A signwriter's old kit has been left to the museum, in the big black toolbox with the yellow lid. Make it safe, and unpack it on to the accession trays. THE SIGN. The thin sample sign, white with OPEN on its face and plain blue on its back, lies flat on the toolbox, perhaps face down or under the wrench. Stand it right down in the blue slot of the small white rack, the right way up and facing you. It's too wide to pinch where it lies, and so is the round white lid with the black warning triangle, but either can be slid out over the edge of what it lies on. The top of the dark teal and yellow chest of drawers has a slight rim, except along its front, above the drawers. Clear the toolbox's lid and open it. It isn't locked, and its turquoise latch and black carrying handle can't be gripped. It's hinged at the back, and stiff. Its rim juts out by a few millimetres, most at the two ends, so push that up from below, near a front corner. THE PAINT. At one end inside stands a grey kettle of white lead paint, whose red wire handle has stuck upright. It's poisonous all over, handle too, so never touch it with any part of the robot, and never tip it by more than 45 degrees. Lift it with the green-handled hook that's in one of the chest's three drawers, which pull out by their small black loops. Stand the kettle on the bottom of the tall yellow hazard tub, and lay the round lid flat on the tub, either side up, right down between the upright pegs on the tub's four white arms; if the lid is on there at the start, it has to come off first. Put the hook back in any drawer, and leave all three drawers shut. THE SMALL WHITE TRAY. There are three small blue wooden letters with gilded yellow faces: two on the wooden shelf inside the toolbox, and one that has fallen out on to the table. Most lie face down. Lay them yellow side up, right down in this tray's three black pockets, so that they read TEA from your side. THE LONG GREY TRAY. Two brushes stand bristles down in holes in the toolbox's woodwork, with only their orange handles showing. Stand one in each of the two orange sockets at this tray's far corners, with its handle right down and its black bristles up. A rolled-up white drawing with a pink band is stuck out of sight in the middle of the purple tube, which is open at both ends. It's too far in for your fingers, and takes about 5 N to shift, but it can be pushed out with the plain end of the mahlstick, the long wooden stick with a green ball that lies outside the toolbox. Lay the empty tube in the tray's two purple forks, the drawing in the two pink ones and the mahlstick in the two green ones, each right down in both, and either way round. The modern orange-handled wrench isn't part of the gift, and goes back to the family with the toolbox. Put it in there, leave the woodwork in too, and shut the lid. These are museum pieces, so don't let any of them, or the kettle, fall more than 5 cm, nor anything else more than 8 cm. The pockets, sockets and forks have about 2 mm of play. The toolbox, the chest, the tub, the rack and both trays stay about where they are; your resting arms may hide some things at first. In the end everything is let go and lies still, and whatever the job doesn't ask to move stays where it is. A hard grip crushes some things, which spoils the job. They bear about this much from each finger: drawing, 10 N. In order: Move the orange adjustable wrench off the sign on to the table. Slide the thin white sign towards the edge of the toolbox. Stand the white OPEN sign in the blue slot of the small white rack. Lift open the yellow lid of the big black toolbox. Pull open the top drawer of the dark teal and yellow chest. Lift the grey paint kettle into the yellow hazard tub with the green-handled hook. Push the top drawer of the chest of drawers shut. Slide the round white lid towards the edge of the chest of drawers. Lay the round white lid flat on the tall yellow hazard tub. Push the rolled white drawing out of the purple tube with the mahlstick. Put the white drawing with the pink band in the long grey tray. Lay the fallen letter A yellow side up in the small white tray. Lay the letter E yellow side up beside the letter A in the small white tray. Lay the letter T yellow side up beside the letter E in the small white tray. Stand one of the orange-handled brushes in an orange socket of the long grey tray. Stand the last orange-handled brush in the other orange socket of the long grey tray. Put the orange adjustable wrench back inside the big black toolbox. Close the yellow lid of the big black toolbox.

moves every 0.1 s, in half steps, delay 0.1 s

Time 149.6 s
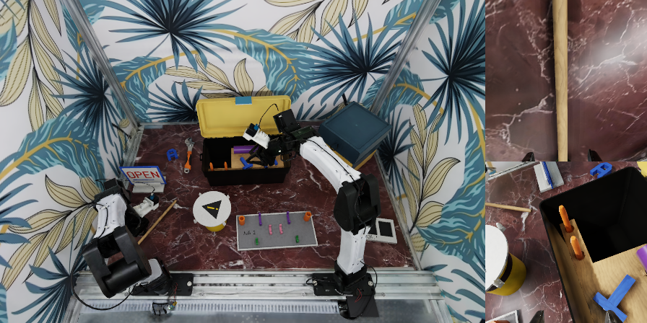C556 R501693388425566512521507598040 L401728327499600497585500447033

R546598617562458441500
R536592599545468450500
R528586580531476459500
R524568540513486471500
R521556512500494482500
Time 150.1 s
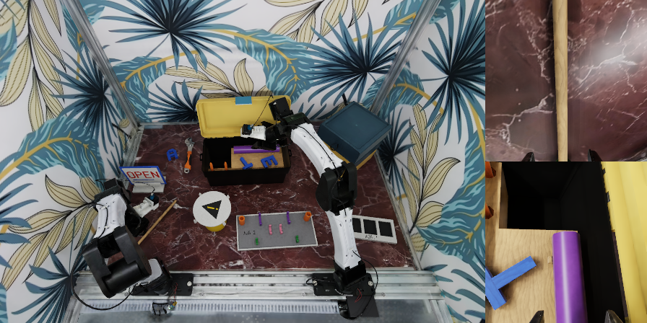C556 R504702409439575525499467595040 L401728327499600497585500447033

R520546496491498487500
R517542493488500490500
R515540493486502493500
R515540491484502493500
R513538493487502494500
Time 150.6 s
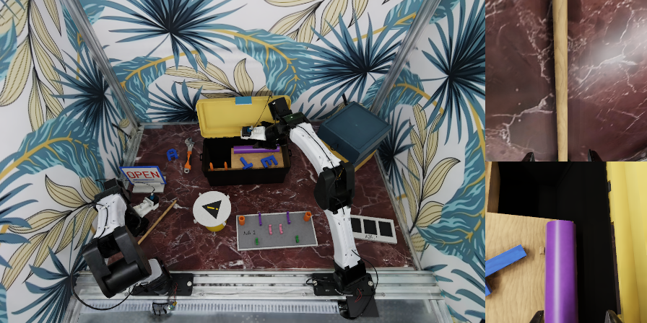C556 R505704409442577526496466594040 L401728327499600497585500447033

R509530496489502496500
R505516497494500499500
R500504498
R498496498
R496496501
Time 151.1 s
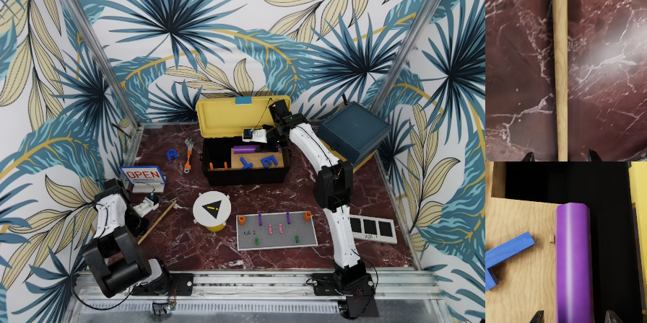C556 R507709409444580522497472596040 L401728327499600497585500447033

R496496501
R496496501
R496496501
R496496501
R498498500
R498500498
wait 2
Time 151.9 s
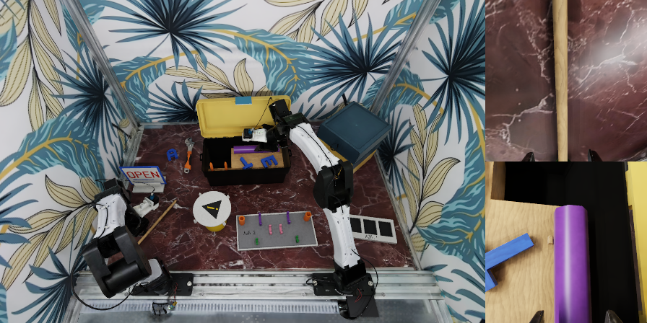C556 R507708409443579522496471596040 L401728327499600497585500447033

L486500482
L472500463
L477500466
L493502477
L508504488498508500500
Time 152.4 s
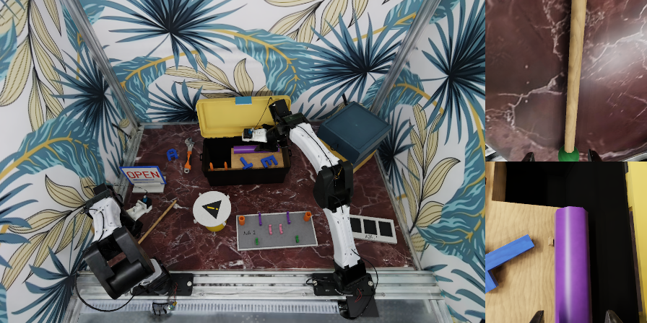C556 R506708409443579522496471596040 L397727324498600499587501450033

L510506490496508499500
L510506490496506499500
L511506492
L509504492
L505502495
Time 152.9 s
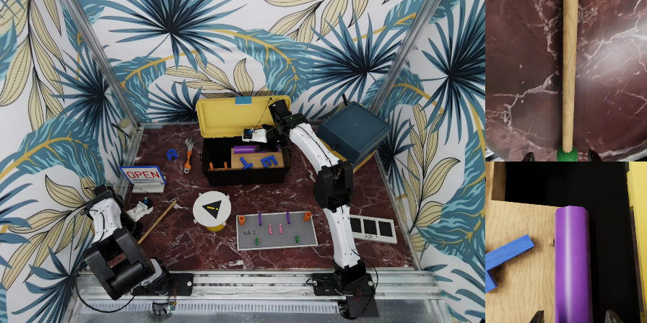C556 R507708409443579522496471596040 L398728323499600497585499448033

hold
hold
hold
hold
hold
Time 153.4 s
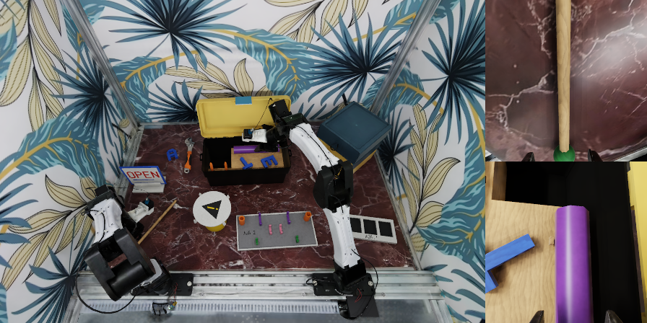C556 R507708409443579522496471596040 L398728323499600497585499447033

L511500516
L523500534
L520500531
L506498521502494500500
L495496515504492501500
L491494514504492501500
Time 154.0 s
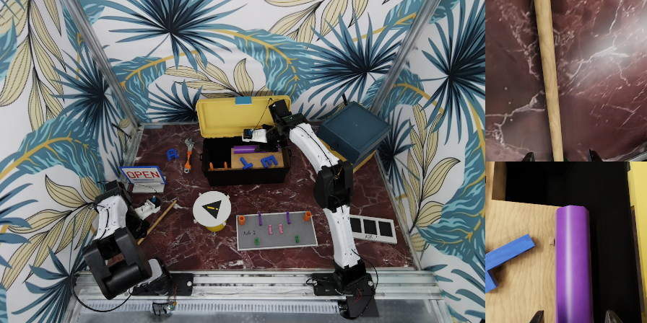C556 R507708409443579522496471596040 L402729325499600496582498443033

L491494514504494501500
L491494514504494501500
L492496512502494502500
L495498507
L497500505
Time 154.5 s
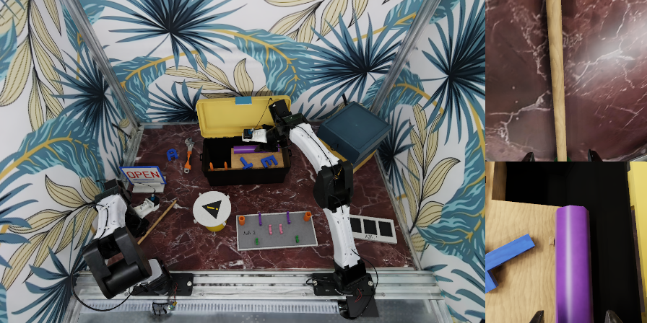C556 R507708409443579522496471596040 L402728327499600496584499446033

L497500505
L498500502
hold
hold
hold
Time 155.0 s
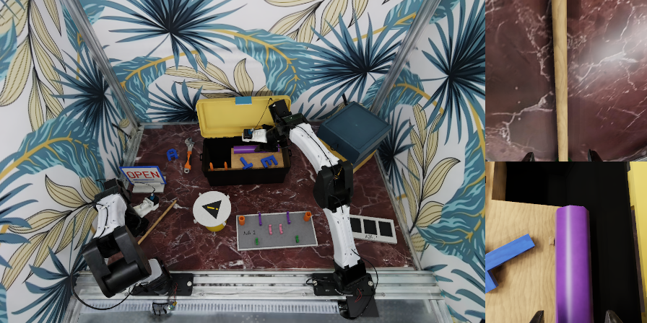C556 R507708409443579522496471596040 L401728327498600497584500446033

L489500486
L476500470502498500500
L480500471
L494502481
L508504490500510498500
L511506492498510498500
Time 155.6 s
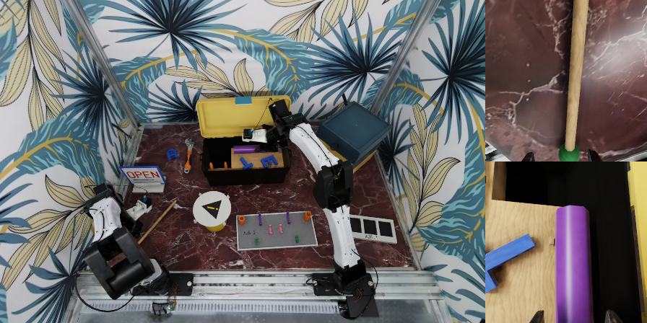C556 R507708409443579522496471596040 L397727324498600498587501451033

L511506494498508498500
L511506494498506498500
L509504494
L505502497
hold
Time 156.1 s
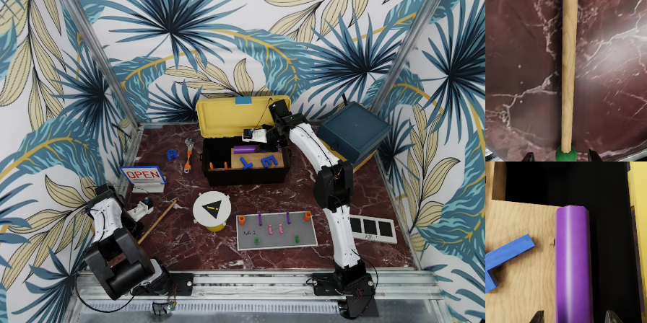C556 R507708409443579522496471596040 L398728323498600497586500448033

hold
hold
R491510506502502500500 L498518502502500500500
R480522512 L495538505502500502500
R474532515 L495550505
R475538517 L493550507
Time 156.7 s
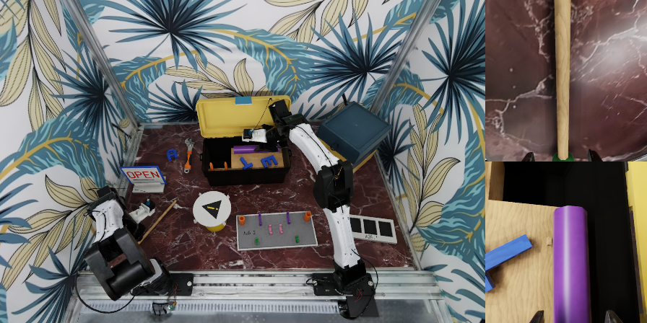C556 R506709409443579523497470595040 L398731322498600497585500448033

R476542513 L490536510
R478542513 L490530510
R482534512 L490526510
R484532513 L493528507
R488528513 L493520505
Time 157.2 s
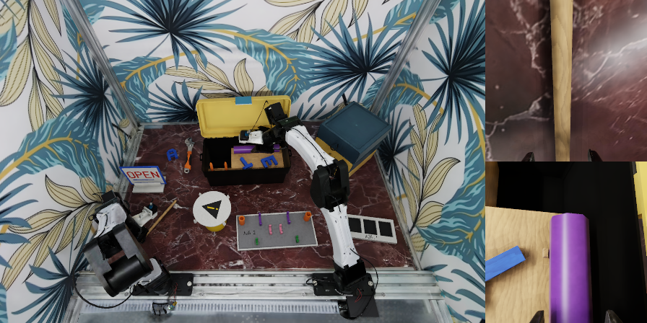C556 R503713411442578523496470595040 L398738323498600498585501447033

R488530511 L495518503500500500500
R486530511 L495518503
R484530511 L498522498
R484532509 L500524498498498498500
R485530509 L498518500
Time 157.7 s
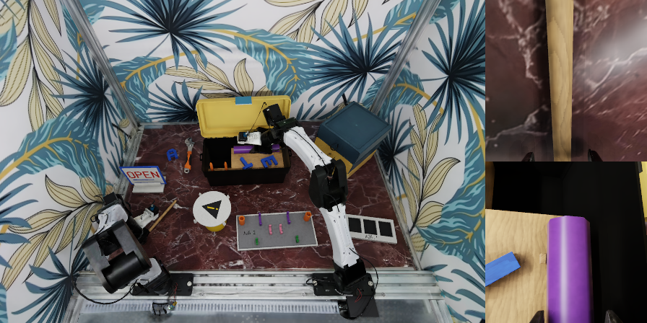C556 R501715411442578522496470595040 L399741322498600498585501447033

R490522510 L496512503
R494518509 L495506503
R494516509 L496506501
R494516509 L498506500
R496516509 L498504500
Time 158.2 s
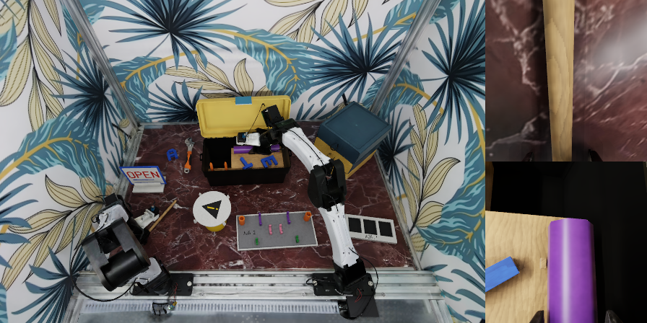C556 R500716412442579523497470595040 L398743323498600498585500447033

R495514507
R496506503
R496498503
hold
hold
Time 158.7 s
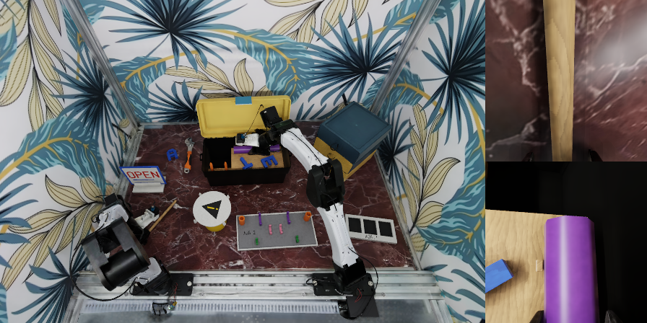C556 R500718412444579523497470596040 L398743323498600498585500447033

R500500502498500500492 L500502500498500498492
R500500500498500500492 L500502500500500498492
R502500500498500500484 L500502498498500498484
R502500500500500500484 L502502498500500498484
R502500500500500500492 L502502498500500498486
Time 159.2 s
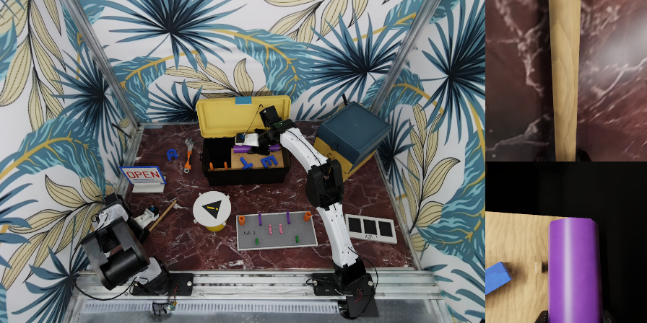C556 R500718412444580523497471596034 L398743323498600498585501447018

R502500500500500500492 L504502497500500498490
R502500500500500500492 L504502497500500498492
L504502497500500498493
L504502497500500498495
L504502497500500498495
L504502497
L504502497
L504502497
L504502497
L504502497
L502502498
L502502498
L502502498
L504502497
L504502497
L504502497
L502502498
L502502498
R501492496498500498490 L508490490495500497492
R504486491495500497490 L513480485493500493492
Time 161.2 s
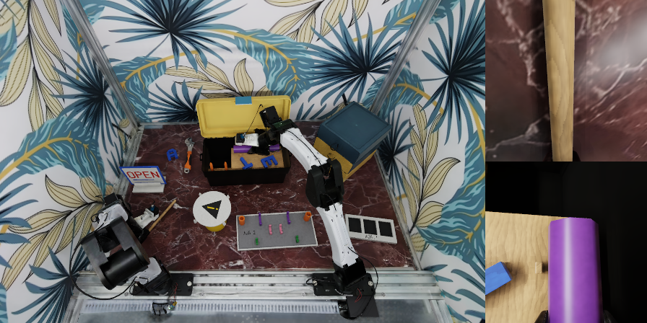C556 R500718412444579523497471596034 L398743323498600498585501447009

R504470491 L515452485491498494492
R505454495498500498490 L512426489491498494492
R506434501506500501490 L500400508500500500492
R510430500508500500490 L494388522507502505492
R515428495510500500490 L505392548521520504492
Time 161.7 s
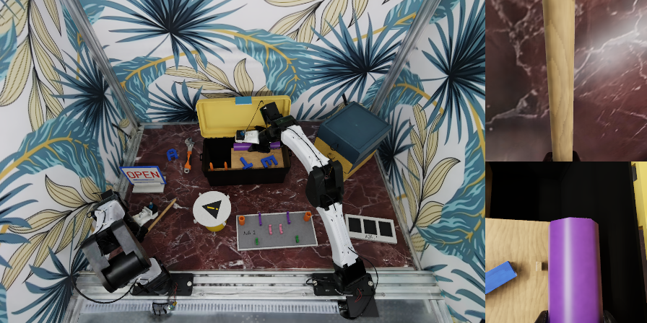C556 R500714412444580522497472596034 L400734322503600494585495447009

R519406494515500501490 L516398572535536503492
R521390492517500503490 L534404597551554502492
R526376489519502504490 L543404612562566504492
R526376464498512511490 L549398625569572507492
R525388440474524513490 L548392639575576510492
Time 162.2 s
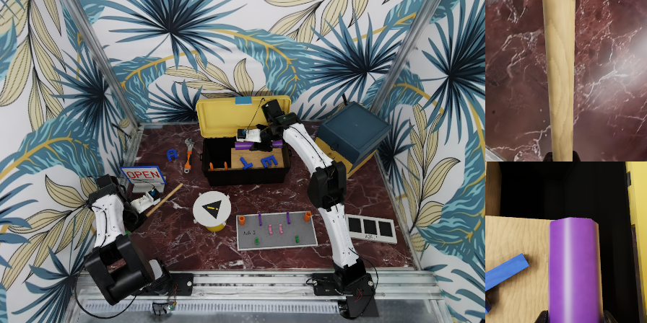C556 R503705409445580524498470595034 L406718337506598519566510425009

R514394426461528518490 L551382653582576510492
R501394424456530523490 L554372661586574512492
R496388409445534529490 L562362667590572511492
R493384393435538531490 L568354670592570510492
R494386379423542534490 L577348670593568508492
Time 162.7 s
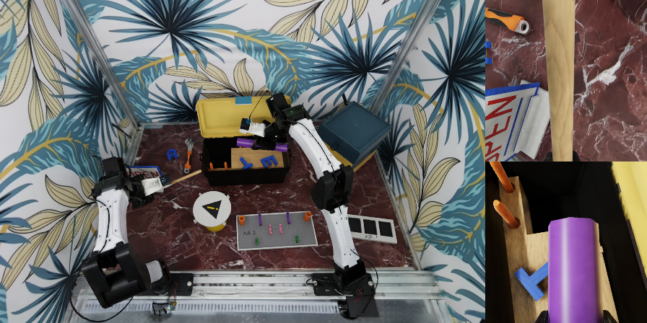C556 R504694398442580512519499598034 L417703362522582552528546416009

R493386373419544534490 L582340667595564506492
R489380372410550540490 L587330662596562503492
R482378369401554544490 L592324657598562503492
R481384375402552542490 L597322648599560505492
R483390381410546538490 L601322637599558505492
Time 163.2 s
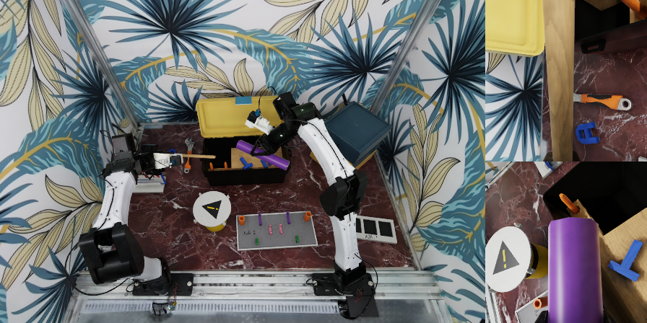C556 R504680378428570493545553572034 L432685391547553570500580439009

R486406399431534532490 L593346608585544506492
R489420413448524527490 L583368581570532504492
R489434443472514522490 L573394530551520502492
R489448465485506517490 L569410497539514500492
R488456482494500513490 L547422489531508500492
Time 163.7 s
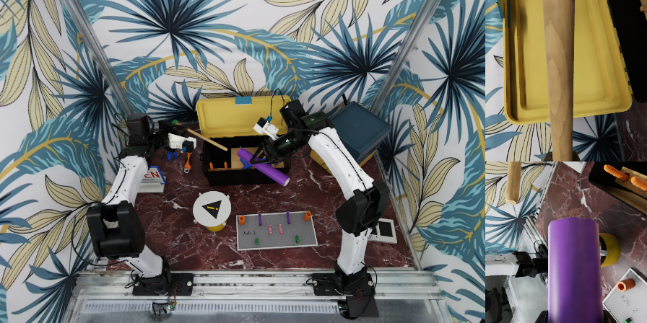C556 R504673365421559487549576543034 L447674404562534571489593465009

R491462485500498512490 L526430489524502499492
R493464485502498510490 L509430496522498500492
R493464485502496510490 L506432499522498500492
R495466485502496510490 L504436499520498500492
R498470488504496507490 L504436499520498500492
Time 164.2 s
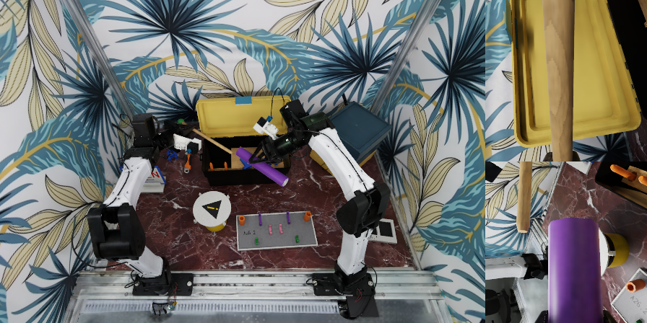C556 R502671364419556485547579540034 L451672403565531570488594469009

R500474492505498505490 L502442500518496500492
R501482494 L502454502514496499492
R502494498 L501472504508498498492
L499486506
R500506502 L499496504
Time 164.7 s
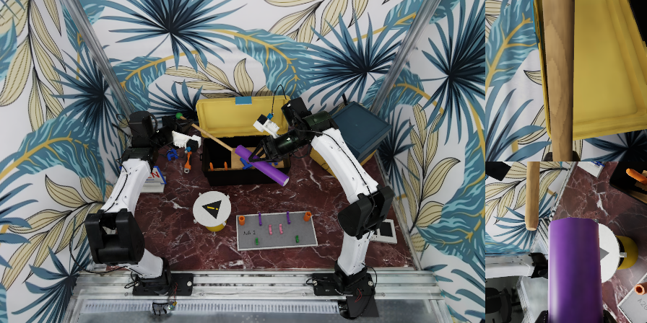C556 R502666362417554486544579543034 L452665402564525573488597477009

R501508504 L498504502
R499508504 L498508502
R499508504 L500508502
R499506504 L500508502
R499506504 L500508502
R499506504 L500508502
R499506504 L500508502
R499506504 L500508502
R499506504 L500508502
R500508502 L500508500
R500508502 L500506500
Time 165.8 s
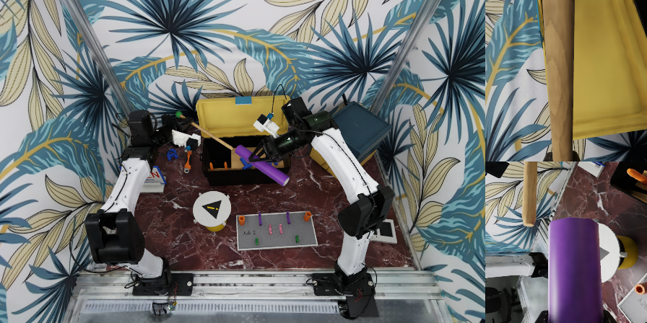C556 R502666362417554486544579543034 L451665403564525573488597477009

R500508502
R500508502
R500508502 L501506506500506500492
R500506502 L502510512502510502492
R500506502 L506516519502516502492
R500504502 L512514518504518501492
R500504502 L512510518507520503492
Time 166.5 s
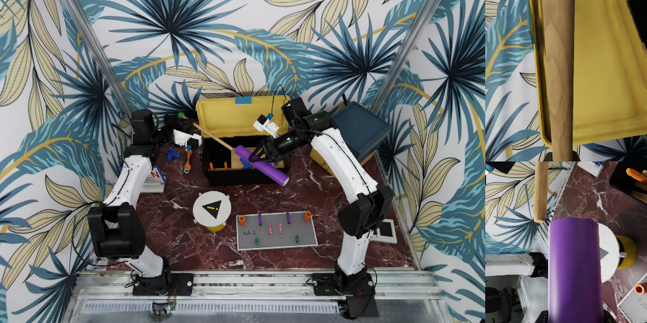C556 R502667362417554486544579543034 L453669406567527569488596475009

L510508518509520502492
L508506521509520502492
L505508524507518503492
L503502514506514501492
L501498504506510501492
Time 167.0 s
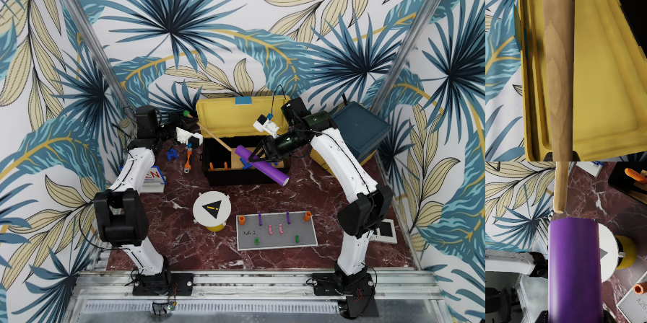C556 R502667363417555486545579543034 L454672411573527563485596477009

L504494489506506501492
L509492486506504501492
L513492481506504501492
L518492476504502501492
L517488474506502501492
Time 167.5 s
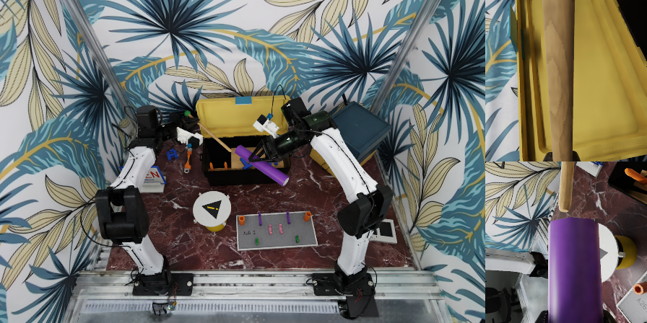C556 R502667363417555486545579543034 L455674411573527562485596476009

L519480472508502500492
L513476475508502500492
L512478477508500500492
L512480477506500501492
L514482477
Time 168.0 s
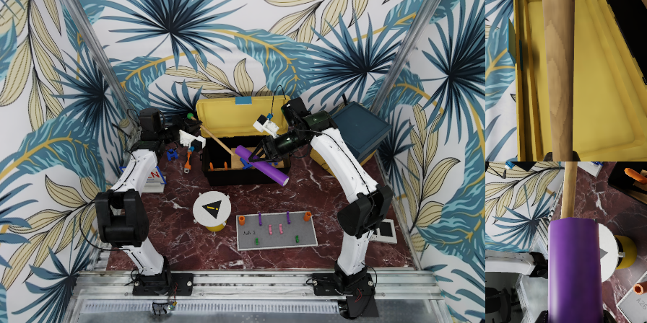C556 R502667363417555486545579543034 L458674408574527562484596477009

L511482482
L505482485
L502484487
L500484488
L502484487
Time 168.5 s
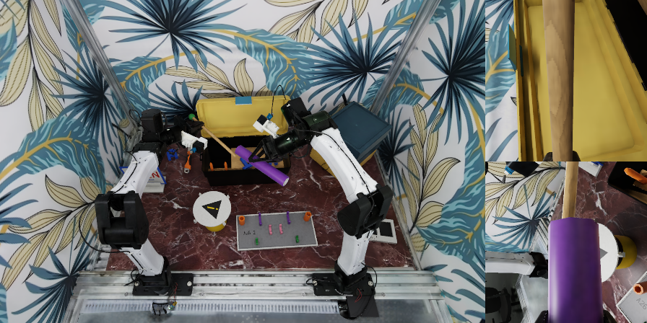C556 R502667363417555486545579543034 L459674407574527562484596477009

L502484487
L502484489
L501488494
L502496498
hold
